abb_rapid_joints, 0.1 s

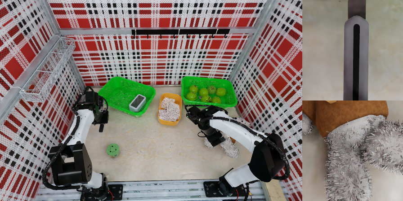R joints 30 85 66 -80 33 105, 230 -277 142, 16 -54 -83, -95 -30 2, 90. L joints 6 83 67 -51 2 5, 337 332 144, 40 1 -92, 1 -100 0, 19. Camera -157 71 883, 65 -2 -76, -3 -100 0
T_ROB_R: MoveAbsJ [30.4,85.1,65.8,-80.2,33.0,105.1], vmax, fine, tool0;
T_ROB_R: g_MoveTo 90.5;
T_ROB_L: MoveAbsJ [5.7,82.5,67.4,-50.6,2.2,4.8], vmax, fine, tool0;
T_ROB_L: g_MoveTo 19.2;

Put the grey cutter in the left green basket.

T_ROB_R: g_MoveTo 91.5;
T_ROB_L: MoveAbsJ [0.9,96.9,82.6,-48.1,3.6,11.1], vmax, fine, tool0;
T_ROB_L: g_MoveTo 0.0;
